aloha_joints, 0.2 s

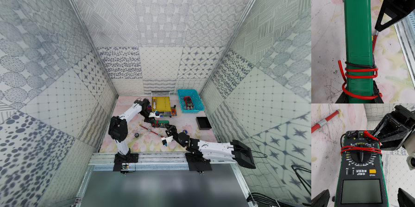R joints 67 56 16 25 26 -82, 193 -40 167, 73 63 -25, 21 14 97, 92. L joints -25 103 87 -72 40 75, 262 69 159, -28 -60 -75, -96 22 18, 28. Camera -113 57 887, 63 -1 -77, -1 -100 0
[-0.429, 1.801, 1.513, -1.264, 0.702, 1.307, 0.30, 1.176, 0.984, 0.285, 0.431, 0.446, -1.434, 0.99]

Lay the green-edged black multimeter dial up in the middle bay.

[-0.429, 1.801, 1.513, -1.264, 0.702, 1.307, 0.00, 1.146, 1.025, 0.283, 0.476, 0.420, -1.451, 1.00]
